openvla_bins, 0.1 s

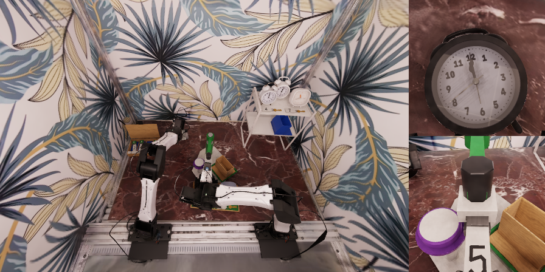R 14 185 764, 7 -44 89, 100 9 -4, 20. L -187 -3 1061, -17 -1 98, 97 -17 17, 90. Camera 887, 3 -62 -79

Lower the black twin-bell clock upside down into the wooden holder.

128 127 129 128 128 128 15 128 128 128 128 128 128 255
